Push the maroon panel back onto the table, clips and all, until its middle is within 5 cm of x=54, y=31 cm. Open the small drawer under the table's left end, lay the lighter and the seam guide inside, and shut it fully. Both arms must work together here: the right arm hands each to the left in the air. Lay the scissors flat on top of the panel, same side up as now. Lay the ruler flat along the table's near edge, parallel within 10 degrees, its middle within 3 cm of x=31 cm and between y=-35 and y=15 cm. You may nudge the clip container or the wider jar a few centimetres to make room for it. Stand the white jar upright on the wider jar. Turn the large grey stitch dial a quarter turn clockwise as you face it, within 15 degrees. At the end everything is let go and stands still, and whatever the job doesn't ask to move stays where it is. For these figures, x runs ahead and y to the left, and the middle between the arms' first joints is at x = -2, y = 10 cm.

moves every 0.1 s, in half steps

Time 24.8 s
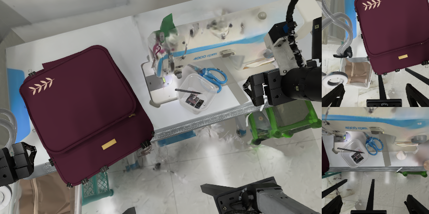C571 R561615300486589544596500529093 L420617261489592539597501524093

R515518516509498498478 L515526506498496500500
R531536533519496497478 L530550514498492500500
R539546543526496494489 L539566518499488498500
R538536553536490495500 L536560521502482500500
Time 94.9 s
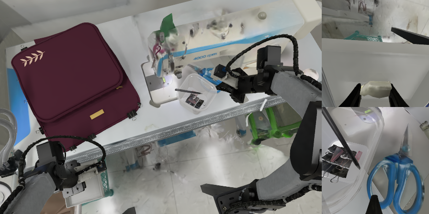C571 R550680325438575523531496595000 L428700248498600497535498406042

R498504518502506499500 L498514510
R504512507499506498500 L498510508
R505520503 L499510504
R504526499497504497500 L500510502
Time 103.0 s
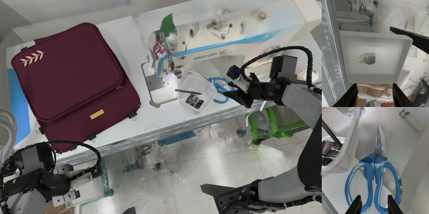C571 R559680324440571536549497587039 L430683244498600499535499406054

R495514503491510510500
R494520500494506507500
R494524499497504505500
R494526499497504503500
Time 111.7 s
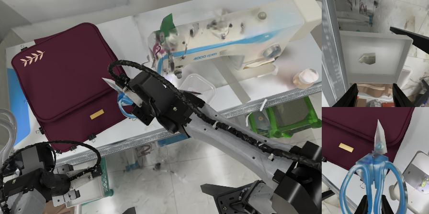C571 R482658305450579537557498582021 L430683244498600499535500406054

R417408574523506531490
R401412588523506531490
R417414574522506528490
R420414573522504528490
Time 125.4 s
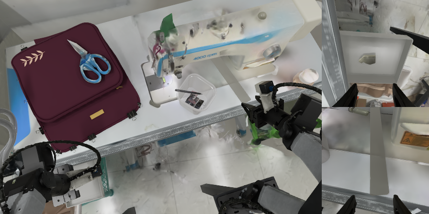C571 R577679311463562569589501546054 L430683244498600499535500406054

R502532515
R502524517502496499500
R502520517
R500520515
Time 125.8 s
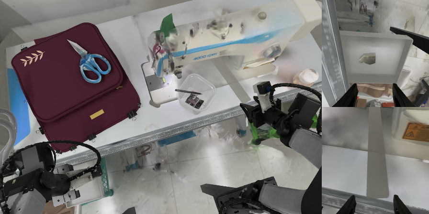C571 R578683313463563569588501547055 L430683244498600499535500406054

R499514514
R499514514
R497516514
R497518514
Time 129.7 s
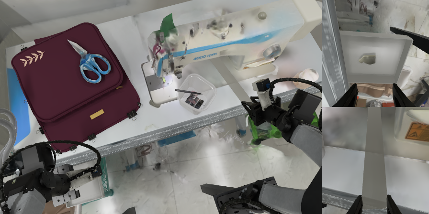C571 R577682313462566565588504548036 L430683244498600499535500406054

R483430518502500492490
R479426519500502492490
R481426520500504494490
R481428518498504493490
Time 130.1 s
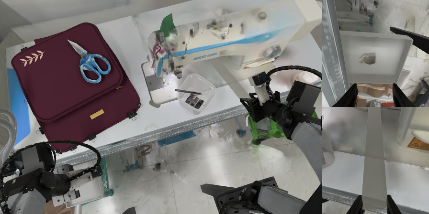C571 R573675313464571560587503548036 L430683244498600499535500406054

R481428518498504493490
R481428520498506493490
R478426521498506493490
R477428519498506493490
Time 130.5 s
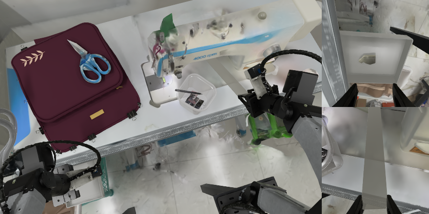C571 R569669314468578554588503548036 L430683244498600499535500406054

R474428520498506493490
R474428520500508494490
R472428520500508494490
R471430517500510494490
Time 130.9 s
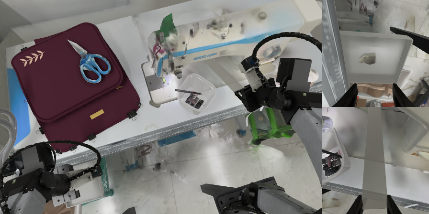C571 R565663314472583549588502547036 L430683244498600499535500406054

R468432519497510495490
R468436521497510495490
R467440523495510495490
R468446521493510496490
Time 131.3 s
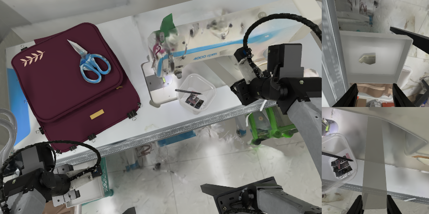C571 R559655315478588543589500546036 L430683244498600499535500406054

R466448520493510496490
R466446518493512496490
R475456516499510498490
R486468515504508501490
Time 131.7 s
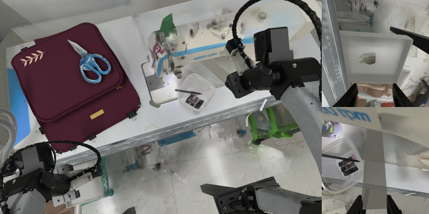C571 R555650316483591537590500544036 L430683244498600499535500406054

R497478514507508504490
R496478517509506504490
R495476519511504505490
R495476519511502505490
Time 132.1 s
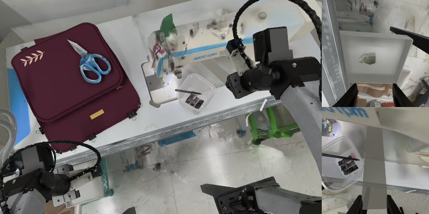C571 R555650315484592535591500542036 L430683244498600499535500406054

R493478521511502505490
R493480519511500505490
R494484517509500504490
R495488513507498504490
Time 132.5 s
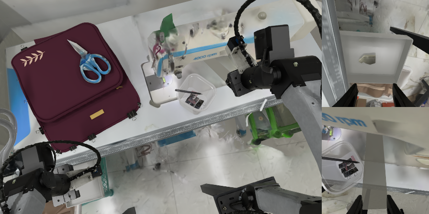C571 R555648317484591538591499541036 L430683244498600499535500406054

R496490509505498503490
R497494505
R498498501
hold
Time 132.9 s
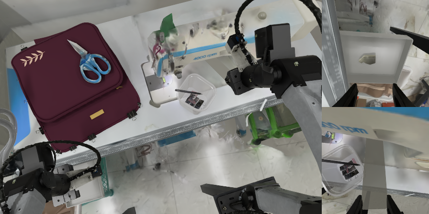C571 R554647318482590540591500541036 L430683244498600499535500406054

hold
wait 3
R493512496
R485524494499498498490
R485534492
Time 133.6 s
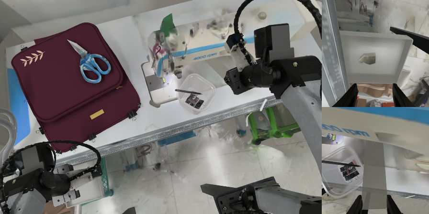C571 R553648318481590540591500542036 L430683244498600499535500406054

R485542486
R498536485495500497490
R506526483497500495490
R516510479497500495490
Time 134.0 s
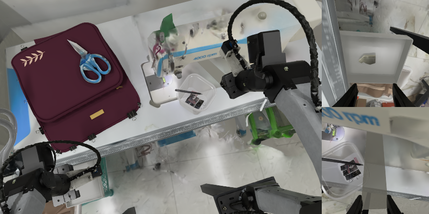C571 R552652317481590538590501543036 L430683244498600499535500406054

R521502472495498495490
R532496465491498494490
R537496458489496493490
R543494451487494493490
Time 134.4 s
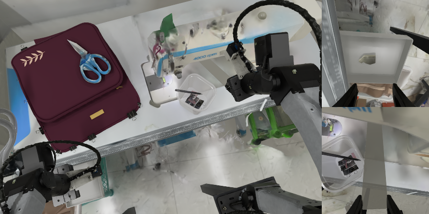C571 R556651314483591537590500543036 L430683244498600499535500406054

R544490449487490493490
R545490445487490493490
R543490445487490495490
R540494440487490495490
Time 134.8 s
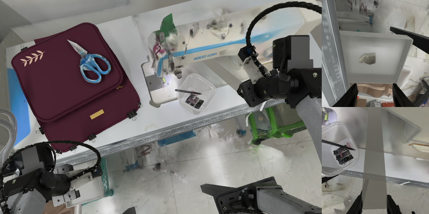C571 R563648308484592535589499545036 L430683244498600499535500406054

R539496438488492497490
R534500439488492497490
R527504443490494499490
R520512447488492499490
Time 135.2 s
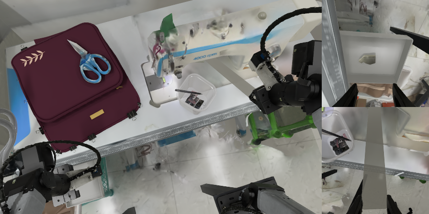C571 R570645303486593535589497545036 L430683244498600499535500406054

R509518455487494501490
R506518460487494501490
R505518462489494501490
R507516463489496501490
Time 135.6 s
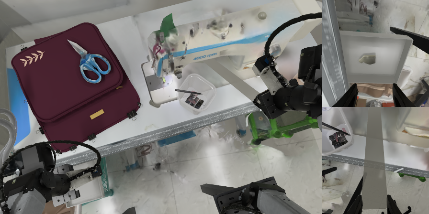C571 R572646300486593533589497546036 L430683244498600499535500406054

R507516463489496501490
R505514464489496501490
R505516464489496501490
R502516468489496501490
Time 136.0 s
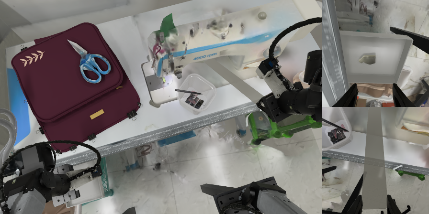C571 R574645298486593533589497546036 L430683244498600499535500406054

R499516471489496503490
R496518476489496503490
R493516478489498503490
R493516478491498504490
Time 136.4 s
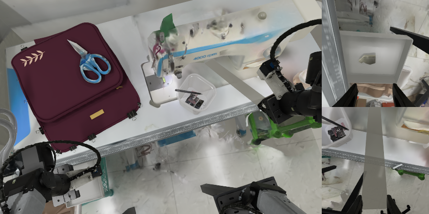C571 R575645297486593533588497547036 L430683244498600499535500406054

R493516478491498504490
R494514482491498502490
R497508489
R500504494
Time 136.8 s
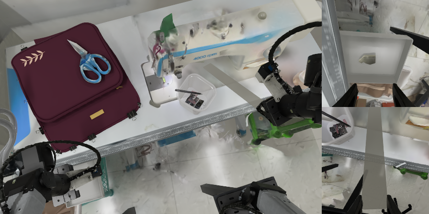C571 R574647295484594530588499547036 L430683244498600499535500406054

R500504492
R500504494
R500504494
R501504496
R500504498
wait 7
R498484500
R493468502
R488452507496502499490
R480442515
R467452533500504498490
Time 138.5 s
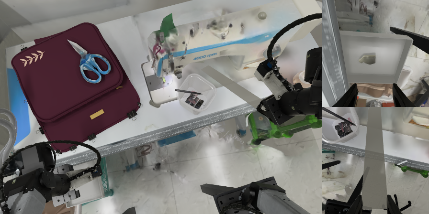C571 R572643294484595526587501549036 L430683244498600499535500406054

R456464544502506499490
R449474553502508499490
R447476561504510499490
R448474565506512500490
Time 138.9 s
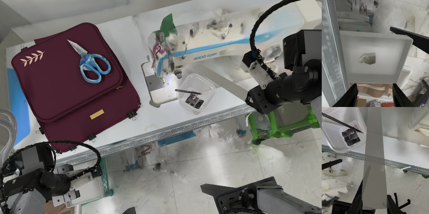C571 R563641300486597521587502550036 L430683244498600499535500406054

R448472567509514498490
R447472569508514500490
R447472569508514500490
R464474553510512501490
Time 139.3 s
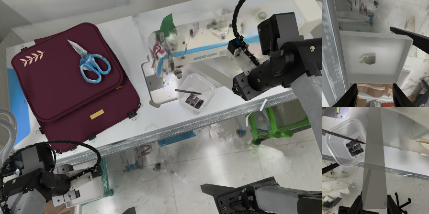C571 R555640308488597520588501548036 L430683244498600499535500406054

R480478536510510501490
R487486534502508499490
R485490544495506495490
R486498540495504495490
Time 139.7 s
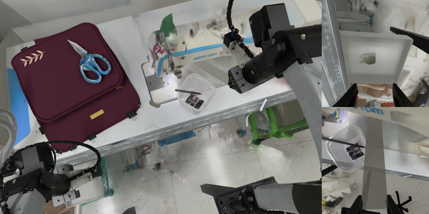C571 R553639312490598518589501546036 L430683244498600499535500406054

R490510522495504495490
R505508497
R516506487497502495490
R524504477
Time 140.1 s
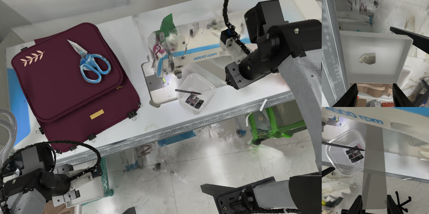C571 R553640313490598518589501546036 L430683244498600499535500406054

R532502471497500495490
R541500461495496495490
R546498458497496497490
R547496454497496497490
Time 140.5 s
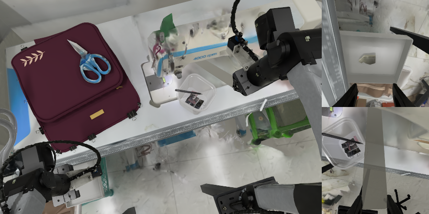C571 R558641308491598516589500547036 L430683244498600499535500406054

R545494454
R538492454
R535492453502500499490
R527492449502506499490
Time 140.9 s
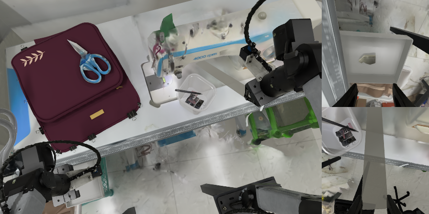C571 R565641302492598515589500546036 L430683244498600499535500406054

R523490448502510500490
R517490449502516500490
R512490452504520499490
R502492453506526500490
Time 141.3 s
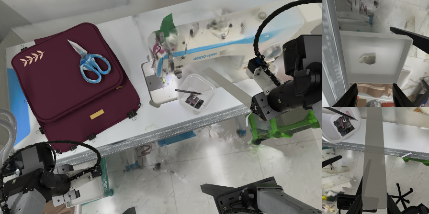C571 R568641292493599515592500540036 L430683244498600499535500406054

R495494455506530500490
R489494460506534500490
R482494465508536500490
R477494467508538500490
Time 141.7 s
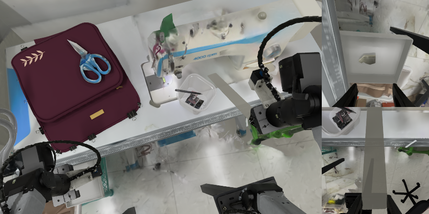C571 R565642283495599516596500528036 L430683244498600499535500406054

R479494470508538500490
R486492482506532500490
R489492487506530501490
R488494489506528500490
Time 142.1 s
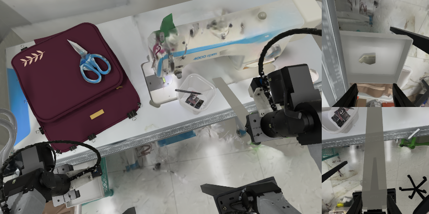C571 R562642278497599517599500516036 L430683244498600499535500406054

R486494488506526500490
R491494494508520500490
R495492497508520500490
R495494497508518500490
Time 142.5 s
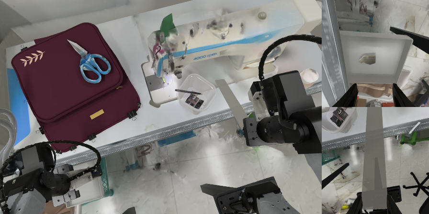C571 R560642276499598518600500509036 L430683244498600499535500406054

R491492496506518500490
R491492494506518500490
R491492496508518500490
R494492499508514500490
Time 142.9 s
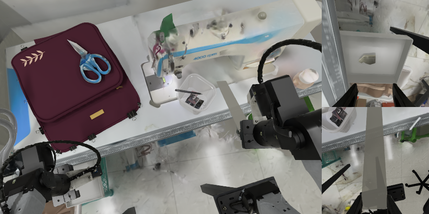C571 R558642274500598518600499504036 L430683244498600499535500406054

R499492504508512500490
R500492508508510500490
R500492508506506500490
R500492508506506500490
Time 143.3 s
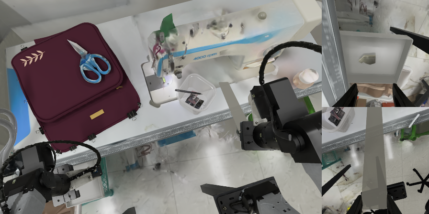C571 R559642273501598518600499501036 L430683244498600499535500406054

R500492508506504500490
R500492508506504501490
R499492510506502501490
R498492508506500501490
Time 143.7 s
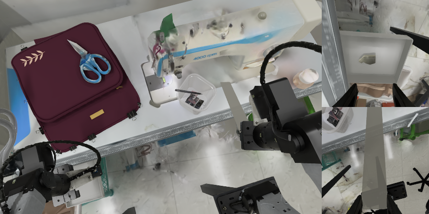C571 R559642273502598518600498499036 L430683244498600499535500406054

R498492508506500501490
R498494508
R498494508
R496496507
R499496506
